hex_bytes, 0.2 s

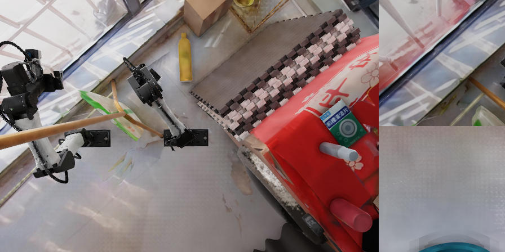R -178 1678 125, -16 98 14, 70 1 71, 94. L -473 1120 112, 1 88 47, 100 -1 1, 93. Camera 852, 3 100 -7, 100 -3 0

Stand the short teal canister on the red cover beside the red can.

800801805800800800011800800800800800800000
